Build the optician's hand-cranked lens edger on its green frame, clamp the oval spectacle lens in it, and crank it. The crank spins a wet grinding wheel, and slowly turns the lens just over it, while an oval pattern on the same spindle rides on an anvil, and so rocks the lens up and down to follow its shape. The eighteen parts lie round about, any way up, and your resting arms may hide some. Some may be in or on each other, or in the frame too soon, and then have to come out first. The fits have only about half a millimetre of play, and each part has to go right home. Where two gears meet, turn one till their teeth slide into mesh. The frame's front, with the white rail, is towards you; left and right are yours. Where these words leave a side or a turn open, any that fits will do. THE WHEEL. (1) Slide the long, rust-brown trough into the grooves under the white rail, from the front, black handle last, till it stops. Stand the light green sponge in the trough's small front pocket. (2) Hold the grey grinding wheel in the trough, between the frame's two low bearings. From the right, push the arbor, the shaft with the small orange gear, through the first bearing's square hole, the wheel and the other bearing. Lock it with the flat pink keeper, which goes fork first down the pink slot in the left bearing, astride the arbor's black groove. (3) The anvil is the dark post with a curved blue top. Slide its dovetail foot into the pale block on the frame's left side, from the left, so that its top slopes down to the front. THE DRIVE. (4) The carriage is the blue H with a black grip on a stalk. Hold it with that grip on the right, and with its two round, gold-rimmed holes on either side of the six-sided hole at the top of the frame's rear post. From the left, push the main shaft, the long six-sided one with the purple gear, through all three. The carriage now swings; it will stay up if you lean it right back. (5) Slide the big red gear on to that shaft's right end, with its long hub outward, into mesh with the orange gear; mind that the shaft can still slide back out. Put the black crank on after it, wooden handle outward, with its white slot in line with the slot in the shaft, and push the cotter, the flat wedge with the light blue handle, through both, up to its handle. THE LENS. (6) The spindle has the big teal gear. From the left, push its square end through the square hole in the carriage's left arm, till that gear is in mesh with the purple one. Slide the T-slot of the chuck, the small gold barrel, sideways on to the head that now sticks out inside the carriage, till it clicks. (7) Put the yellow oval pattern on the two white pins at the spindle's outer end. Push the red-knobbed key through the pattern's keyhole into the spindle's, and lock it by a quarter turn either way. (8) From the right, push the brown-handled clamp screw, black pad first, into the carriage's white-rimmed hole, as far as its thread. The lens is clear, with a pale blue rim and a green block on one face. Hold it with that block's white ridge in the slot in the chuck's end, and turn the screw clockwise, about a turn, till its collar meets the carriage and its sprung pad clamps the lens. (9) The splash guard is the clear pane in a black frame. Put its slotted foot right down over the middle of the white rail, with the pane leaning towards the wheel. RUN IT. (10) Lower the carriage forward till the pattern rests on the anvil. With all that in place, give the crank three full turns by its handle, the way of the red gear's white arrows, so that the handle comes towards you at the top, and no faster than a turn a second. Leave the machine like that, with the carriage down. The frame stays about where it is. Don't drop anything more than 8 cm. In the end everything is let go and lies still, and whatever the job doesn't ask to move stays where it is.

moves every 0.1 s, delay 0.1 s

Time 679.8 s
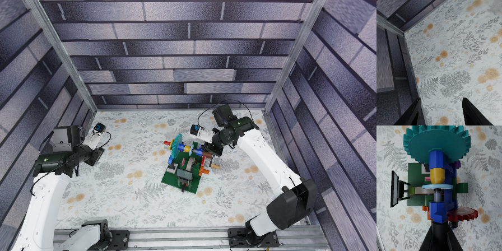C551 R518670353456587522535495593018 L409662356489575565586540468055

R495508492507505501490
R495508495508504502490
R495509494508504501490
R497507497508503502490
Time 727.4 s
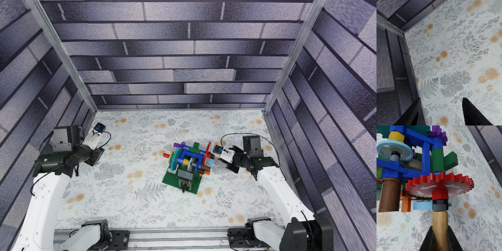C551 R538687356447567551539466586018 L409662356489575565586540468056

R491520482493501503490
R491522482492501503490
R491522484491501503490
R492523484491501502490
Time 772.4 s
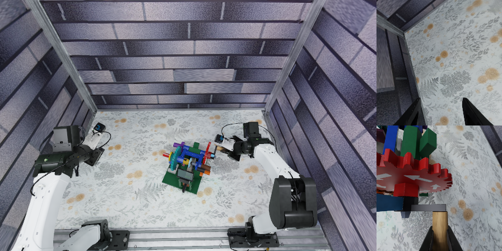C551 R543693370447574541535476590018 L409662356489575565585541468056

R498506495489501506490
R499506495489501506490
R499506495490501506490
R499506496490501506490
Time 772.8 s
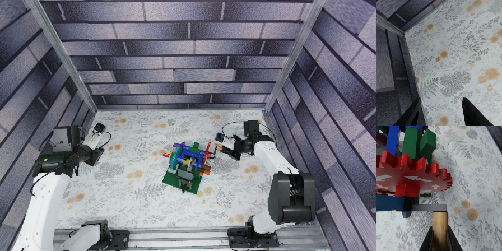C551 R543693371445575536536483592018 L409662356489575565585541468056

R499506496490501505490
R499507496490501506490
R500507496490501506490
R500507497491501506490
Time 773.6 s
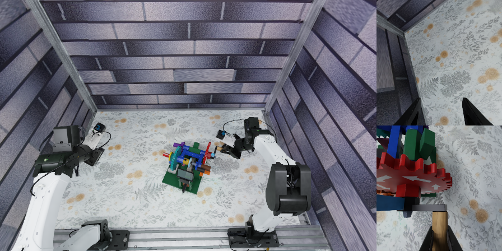C551 R543694371441576527537495593018 L409662356489575565585541468056

R501505496491502506490
R500503495492502505490
R498500494493502504490
R497497493494502504490
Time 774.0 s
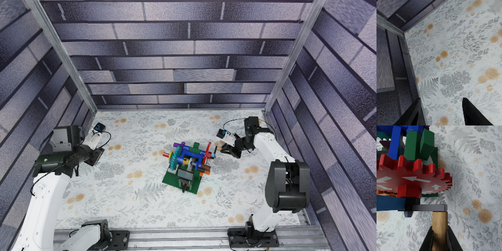C551 R543694371440576525537499593018 L409662356489575565585541468056

R498495492494502504490
R499495492494502504490
R498493490494502504490
R497491489495502504490
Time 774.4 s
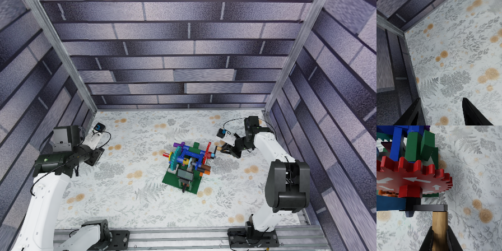C551 R543693370440576524537500593018 L409662356489575565585541468056

R497490488495502504490
R496488486495502504490
R495486485495502504490
R495485483496502504490
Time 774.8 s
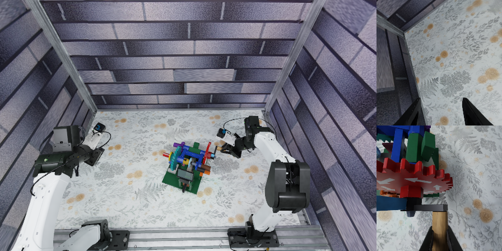C551 R543692370440576524538500593018 L409662356489575565585541468056

R494486482496501503490
R493487482496501503490
R493488481496501503490
R494489482496502503490
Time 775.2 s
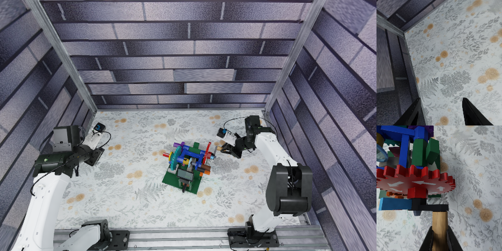C551 R542690368440576524538500593018 L409662356489575565585541468056

R493491481496502503490
R493492480496501503490
R493494480496501503490
R492495479496501504490
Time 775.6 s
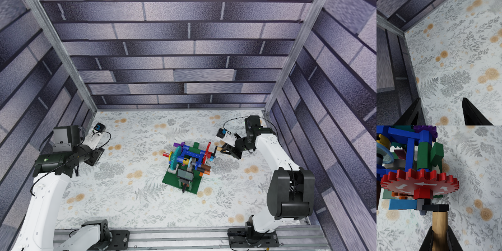C551 R542688366440576525538499593018 L409662356489575565585541468056

R492495478495501504490
R491496477495501504490
R491498477495501504490
R491499476495501504490
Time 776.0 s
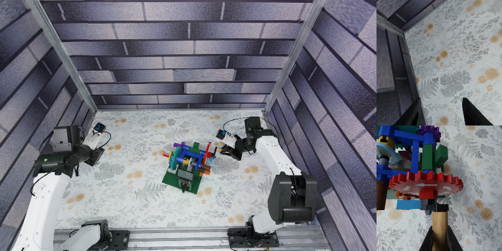C551 R541686364440576526538498592018 L409662356489575565585541468056

R490500476495501504490
R491501479494501504490
R492503480494501504490
R491505480494501504490
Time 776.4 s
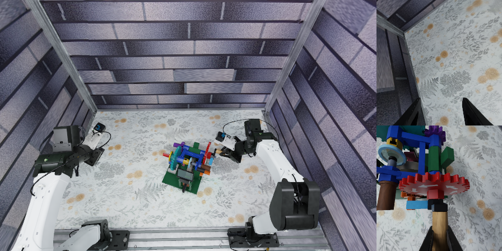C551 R540686362440576527538497592018 L409662356489575565585541468056

R491506478494501504490
R490507477494501504490
R490508478493501504490
R491510479493501504490
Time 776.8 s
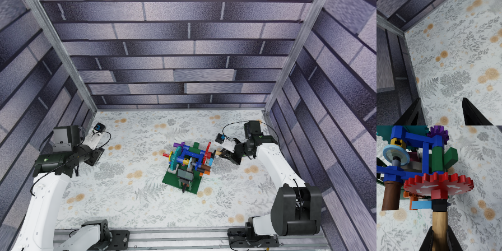C551 R539686359441575529538495592018 L409662356489575565585541468056

R491512481493501504490
R491513481493501504490
R491514481493501504490
R491515482493501504490
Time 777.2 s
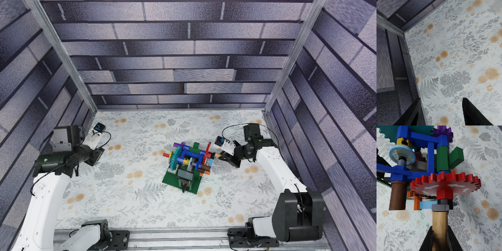C551 R538687356440575529538495592018 L409662356489575565585541468056

R492516484493500503490
R492517486494501503490
R493517488495501503490
R494518489496501502490
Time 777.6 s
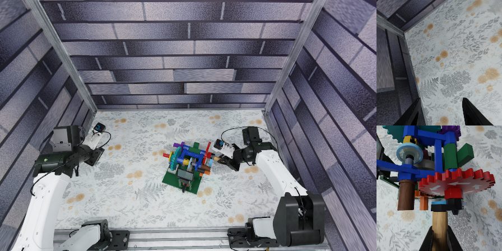C551 R537689353439575526538499592018 L409662356489575565585541468056

R495515493497501502490
R496515495
R497515497
R497515498
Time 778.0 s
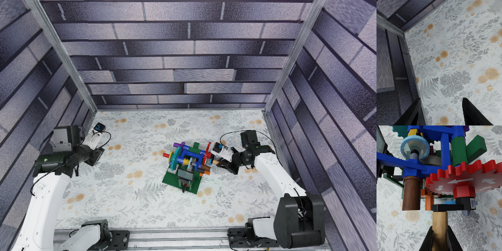C551 R536692351438575524538501592018 L409662356489575565585541468056

R497515499501501501490
R498514499
R498513501
R499512502
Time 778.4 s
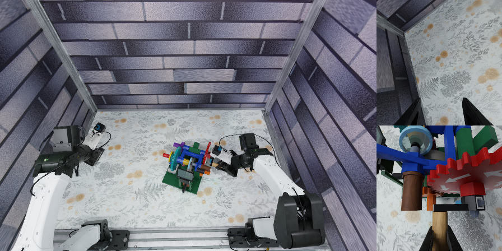C551 R536696350438575524538501593018 L409662356489575565585541468056

R499512502
R499513503
R499514503
R499512503
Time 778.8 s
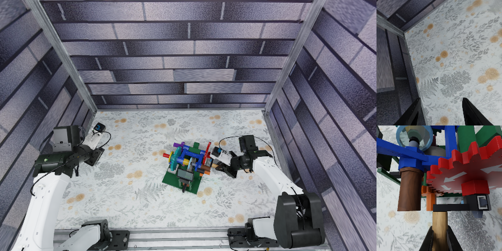C551 R536698350438575524538501593018 L409662356489575565585541468056

R500512504
R501512504
R501513505
R501513506501500501490
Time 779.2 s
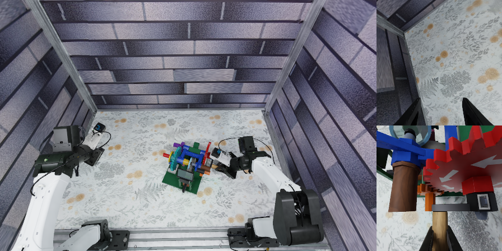C551 R536701350438575524538502592018 L409662356489575565585541468056

R502512505
R501509504
R501508504
R502509505
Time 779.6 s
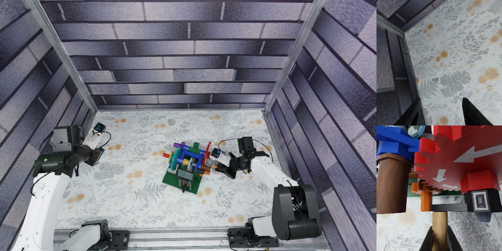C551 R536703351439575524538502592018 L409662356489575565585541468056

R502511506
R503512507
R503512506
R503511507
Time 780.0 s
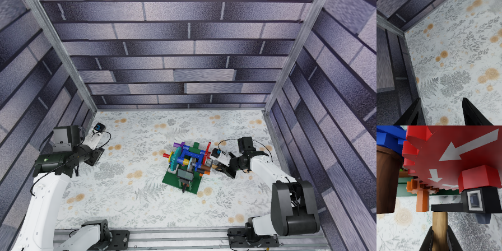C551 R536705353439575524538501593018 L409662356489575565585541468056

R503511507500500502490
R503510507
R503510506
R503509504498500501490
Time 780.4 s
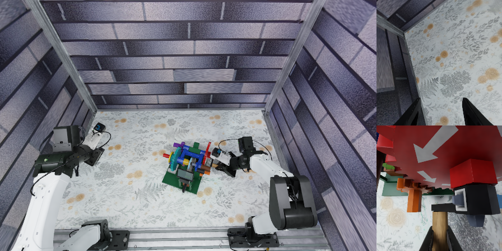C551 R537707355438575525537500593018 L409662356489575565585541468056

R503508504
R504507505497501501490
R504507506497501501490
R504507506497501501490
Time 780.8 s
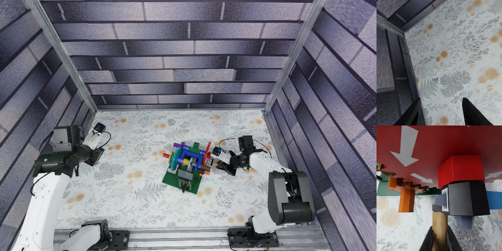C551 R538708357438575524537501593018 L409662356489575565585541468056

R504507506497501501490
R504506506497501501490
R505506506497501501490
R506505508
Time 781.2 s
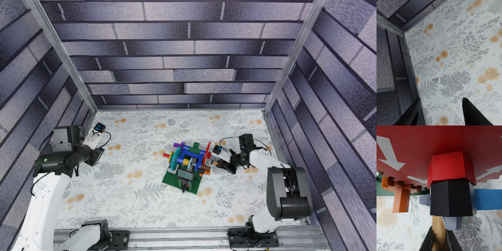C551 R539709359437574523537503593018 L409662356489575565585541468056

R507505510498501500490
R506505507
R506503508
R507502509
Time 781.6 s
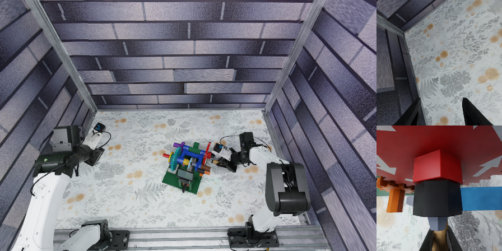C551 R539709361437574521536505593018 L409662356489575565585541468056

R508501511499502499490
R508500513
R507499513
R508498515
